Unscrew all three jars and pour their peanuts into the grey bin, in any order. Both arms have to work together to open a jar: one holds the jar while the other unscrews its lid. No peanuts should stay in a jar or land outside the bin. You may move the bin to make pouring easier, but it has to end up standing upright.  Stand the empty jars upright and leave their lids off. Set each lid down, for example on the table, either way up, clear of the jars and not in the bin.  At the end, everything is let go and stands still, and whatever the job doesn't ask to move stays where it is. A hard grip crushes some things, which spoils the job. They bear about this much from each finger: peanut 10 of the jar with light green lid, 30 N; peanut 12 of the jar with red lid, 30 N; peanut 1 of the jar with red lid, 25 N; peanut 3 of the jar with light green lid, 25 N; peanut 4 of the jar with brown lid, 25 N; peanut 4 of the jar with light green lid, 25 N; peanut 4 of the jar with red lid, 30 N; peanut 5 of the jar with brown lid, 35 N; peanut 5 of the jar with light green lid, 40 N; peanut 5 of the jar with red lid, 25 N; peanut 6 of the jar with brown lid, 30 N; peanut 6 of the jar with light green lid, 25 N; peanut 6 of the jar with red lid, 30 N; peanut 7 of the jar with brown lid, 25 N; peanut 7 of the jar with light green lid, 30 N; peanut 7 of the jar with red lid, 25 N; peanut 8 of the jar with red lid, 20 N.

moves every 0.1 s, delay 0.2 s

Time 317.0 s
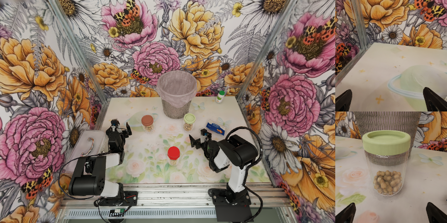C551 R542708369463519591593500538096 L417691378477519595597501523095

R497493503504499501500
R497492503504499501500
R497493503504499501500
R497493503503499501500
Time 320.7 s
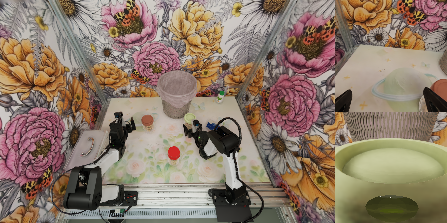C551 R531711391461509592592500539080 L430679382492528596599496509095

R499503502500500499485 L536479496485512493500
R499495501 L535477494485512493500
R500488500 L536476493486512493500
R501475498 L535477491485512493500
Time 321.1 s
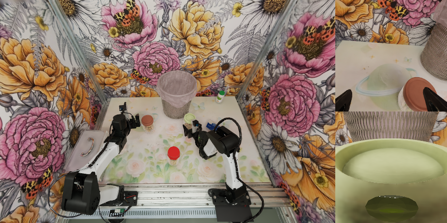C551 R531711391461509592592499539080 L441671384505540591600491498095

R501461496 L536480491484512493500
R496451494506500493490 L536482491484511493500
R490442495514500488490 L536483489483512493500
R482434495520499484490 L536483488483512493500
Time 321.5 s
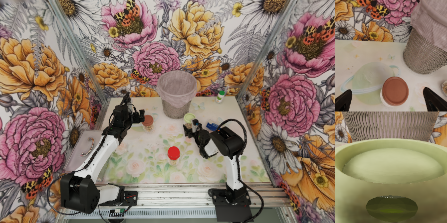C551 R532709389462518590592496540080 L453660383520550584598483487095

R477431494523498482490 L535481487484512493500
R476427494524498481490 L536481486484512493500
R476424495525499482490 L536482485483512493500
R475421496526499483490 L537482485483513493500
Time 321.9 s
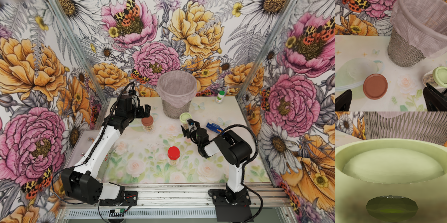C551 R525703386460520589586475544080 L463652382532557576595475479095

R483430500523500491490 L525491486486509495500
R484430499522501492490 L526492484486509495500
R484430497522501492490 L527492484485510495500
R482426496522501491490 L532486486486512494500
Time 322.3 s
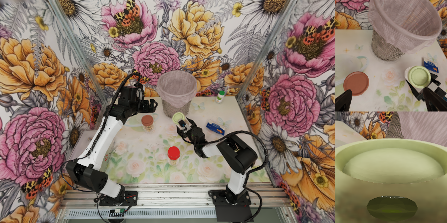C551 R517695383458518589576454545080 L472647380542564564591468474095

R485428498521500497490 L522492487489509495500
R489430499520501500490 L517497486489507496500
R492435500519502501490 L515500487489507496500
R492436499518502501490 L518497490490507496500
